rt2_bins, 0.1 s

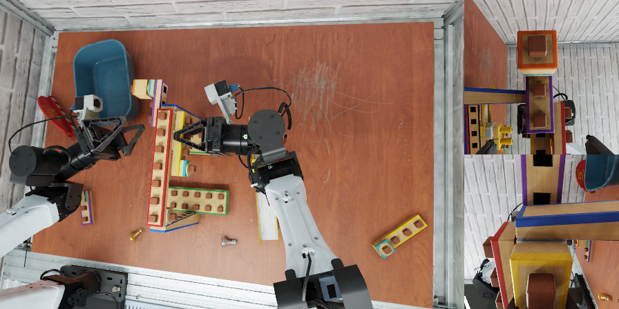R 391 5 208, -1 100 0, 0 0 -100, 31. L 409 123 209, 53 -85 0, 0 0 100, 67. Camera 318 -181 696, 9 17 -98, 7 -98 -17

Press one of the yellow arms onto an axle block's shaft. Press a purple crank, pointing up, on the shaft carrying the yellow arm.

0 128 128 127 128 120 128 255 128 132 128 128 128 128 70
